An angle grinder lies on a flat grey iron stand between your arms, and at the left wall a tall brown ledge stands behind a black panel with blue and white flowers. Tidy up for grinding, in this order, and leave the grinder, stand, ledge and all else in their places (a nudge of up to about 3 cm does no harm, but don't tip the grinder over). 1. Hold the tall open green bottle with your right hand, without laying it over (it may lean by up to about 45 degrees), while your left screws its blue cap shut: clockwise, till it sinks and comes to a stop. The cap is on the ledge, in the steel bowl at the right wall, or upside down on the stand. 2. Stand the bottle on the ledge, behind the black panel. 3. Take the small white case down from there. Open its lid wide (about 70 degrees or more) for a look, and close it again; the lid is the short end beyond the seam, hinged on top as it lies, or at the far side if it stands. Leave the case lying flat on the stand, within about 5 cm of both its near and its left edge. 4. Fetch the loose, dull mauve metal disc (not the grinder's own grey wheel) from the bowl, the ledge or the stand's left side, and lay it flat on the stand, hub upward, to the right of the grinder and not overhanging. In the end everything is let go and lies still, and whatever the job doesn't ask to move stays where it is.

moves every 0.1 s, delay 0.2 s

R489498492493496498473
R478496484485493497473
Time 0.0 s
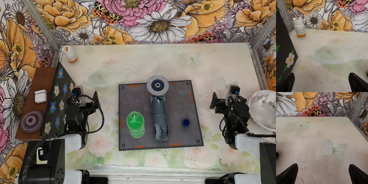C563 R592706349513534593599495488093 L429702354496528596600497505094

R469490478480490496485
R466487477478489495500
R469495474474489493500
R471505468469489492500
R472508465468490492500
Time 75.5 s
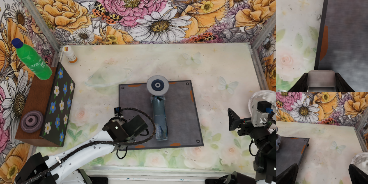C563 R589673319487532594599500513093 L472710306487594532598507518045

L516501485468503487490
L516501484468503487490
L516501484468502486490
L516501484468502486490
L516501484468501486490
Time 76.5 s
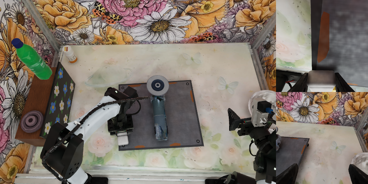C563 R589673319487532594599500513093 L473712304498596473599506514045

L512499490493499494490
L511499492494498495490
L510499494496499496490
L507499496498499497490
L506499497499499497490
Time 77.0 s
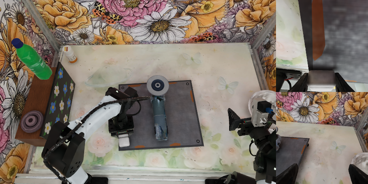C563 R589673319487532594599500513093 L475712302501595468599503514045

L504499499
L502499500
hold
hold
L499499501
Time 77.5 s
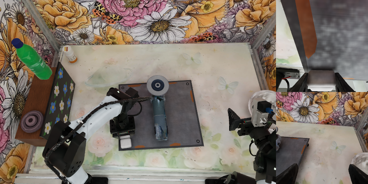C563 R589673319487532594599500513093 L477712300504594466599501514045

L498499501
L498499500
L498499500
hold
hold
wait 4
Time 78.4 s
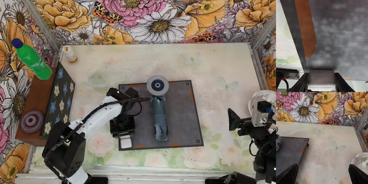C563 R589673319487532594599500513093 L477713301504594467599501514045

hold
L500499501500500501526
L500499501500500501526
L499499501500500501523
hold
hold
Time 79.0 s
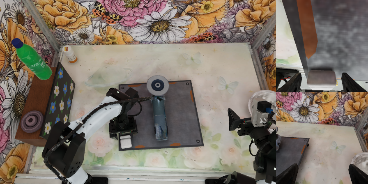C563 R589673319487532594599500513093 L476713300504594467599501514070

hold
L497479501501501500489
L494459502502501500489
L481456503505502500493
L467463502506502500500
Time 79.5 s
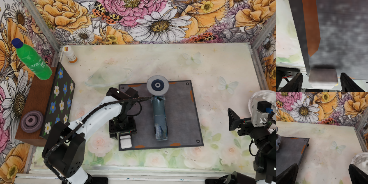C563 R589673319487532594599500513093 L476710301503594467599502514062

L456476498505503502500
L454483499506504502500
L455487499508506501500
L455488500510507500500
L469493500507507500500
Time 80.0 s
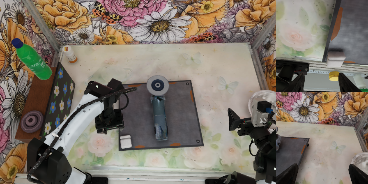C563 R589673319487532594599500513093 L464696303505597477599499516059

L471492502508507501500
L469491503510507502500
L462486504513506501500
L462483504515505502500
L467483505514507503500
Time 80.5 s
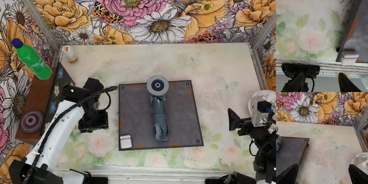C563 R589673319487532594599500513093 L450690304506599489599496514059

L472485505513507504500
L472484507513507504500
L463475510516507506500
L453465513519507509500
L446457515521507511500
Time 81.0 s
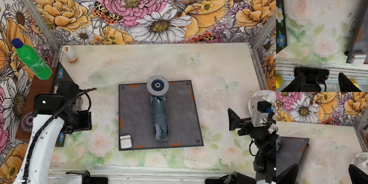C563 R589673319487532594599500513093 L437683305504600506599496513059

L444455516520509513500
L448465515515510513500
L453474515510511511500
L459482515507511510500
L457490517504511507500
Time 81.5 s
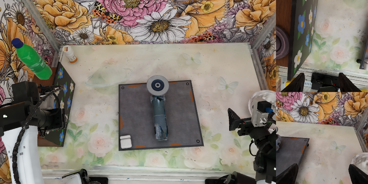C563 R589673319487532594599500513093 L416668306493596526599504513059

L456496518503510505500
L454499519502510503500
L454502520502510502500
L454502521503510501500
L457502520504510501500
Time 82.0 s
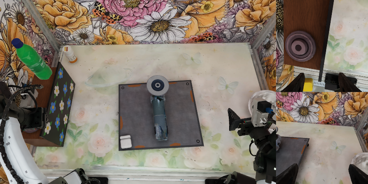C563 R589673319487532594599500513093 L399667307490597524599508510059

L465501518505509501500
L476506517504508500500
L484509516503507499500
L487512515503506499500
L488512514503504499500
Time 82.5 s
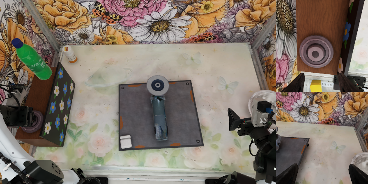C563 R589673319487532594599500513093 L387670309494598521600505504059

L488512513503503499500
L489513513502503499500
L489515513502503498500
L489515513502503498500
L489515512502502498500
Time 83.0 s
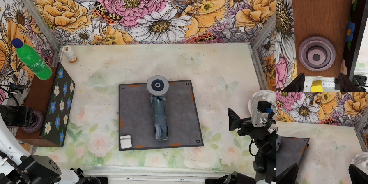C563 R589673319487532594599500513093 L386673310498598519600502502059

L490512512503502499500
L491510512503502500500
L492507512504502500500
L492507512504502500500
L492507511504502500500
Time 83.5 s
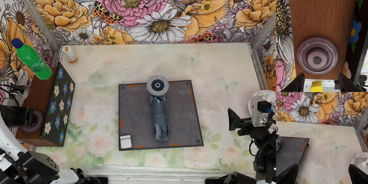C563 R589673319487532594599500513093 L385675310500599517600500502059

L492507511504502501500
L493506510503502501500
L495503507503502501500
L497500505
L499499502
hold
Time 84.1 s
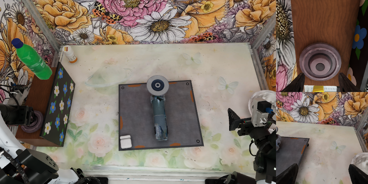C563 R589673319487532594599500513093 L383677313500598520600500500059

hold
hold
L499507499
L498514500
L498517500
L497514502
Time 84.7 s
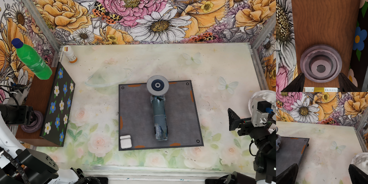C563 R589673319487532594599500513093 L383678313500598520600500499059

L497508502
L497505502
L498502501
hold
hold
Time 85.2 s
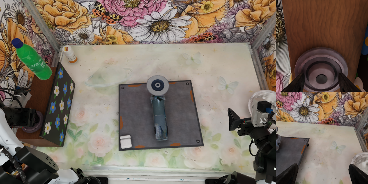C563 R589673319487532594599500513093 L383684313501598519600499500059

hold
hold
hold
L500501500500500500460
L500501500499500500460
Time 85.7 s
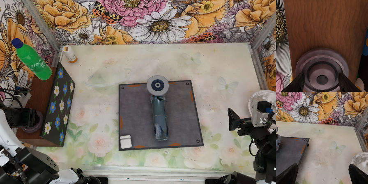C563 R589673319487532594599500513093 L383684313500598520600500500059

L501501499499500500460
L501501499499500500460
L501501499499500500460
L501477499501500502490
L500453500503500504490
